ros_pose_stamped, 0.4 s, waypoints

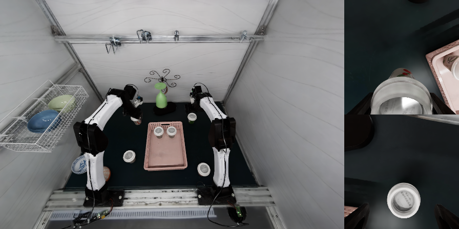R 531 -227 135, 41 6 -91, 15 -99 0, 94. L 452 184 168, 20 -9 -98, -42 -91 0, 72. Camera -66 -60 794, 65 -1 -76, -1 -100 0
right_pose: {position: {x: 0.5305, y: -0.2271, z: 0.1353}, orientation: {x: -0.974, y: -0.072, z: -0.214, w: 0.016}}
right_gripper: {position: 0.0943}
left_pose: {position: {x: 0.4517, y: 0.1841, z: 0.1679}, orientation: {x: 0.970, y: -0.216, z: 0.108, w: 0.024}}
left_gripper: {position: 0.0716}

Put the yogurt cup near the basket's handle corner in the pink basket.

right_pose: {position: {x: 0.5268, y: -0.2295, z: 0.0785}, orientation: {x: -0.976, y: -0.073, z: -0.205, w: 0.016}}
right_gripper: {position: 0.0947}
left_pose: {position: {x: 0.3551, y: 0.0866, z: 0.1728}, orientation: {x: 0.929, y: -0.350, z: 0.110, w: 0.042}}
left_gripper: {position: 0.0687}
